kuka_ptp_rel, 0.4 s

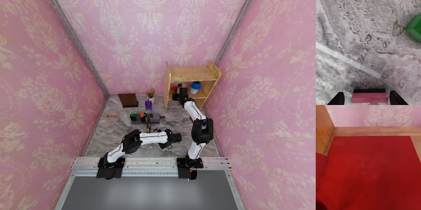R joints 7 103 86 -16 1 2, 534 -240 237, 83 8 -55, 9 -100 -1, 76. L joints -74 136 110 -67 -10 -105, 145 -112 19, 15 10 -98, 50 -86 -1, 61. Camera -111 -54 898, 62 0 -79, 0 -100 0

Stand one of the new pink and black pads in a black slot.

R: PTP_REL {A1 0.03, A2 -0.17, A3 -0.06, A4 -0.10, A5 0.02, A6 0.01}
R: GRIP(65.3)
L: PTP_REL {A1 -0.05, A2 -0.39, A3 -0.26, A4 0.28, A5 -0.01, A6 -0.03}
L: GRIP(59.8)
